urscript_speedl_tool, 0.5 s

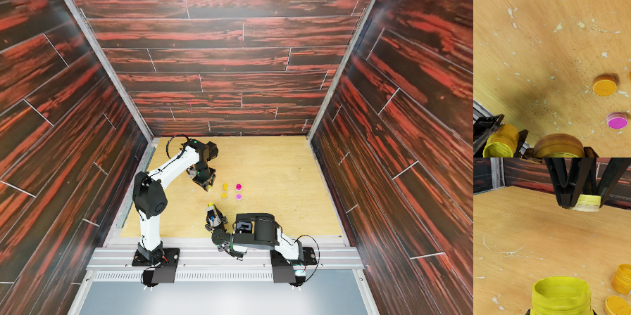R -123 798 309, -37 6 93, 92 -12 38, 30. L -143 740 395, 11 97 -23, 52 14 84, 31. Camera 884, 0 79 62, 100 0 0

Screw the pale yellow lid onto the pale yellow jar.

speedl(in_tool([0.000, 0.000, 0.000, 0.00, 0.00, 0.00]), a=5) # right
rq_move(205) # right
speedl(in_tool([-0.030, -0.054, 0.007, 0.05, -0.16, -0.33]), a=5) # left
rq_move(205) # left
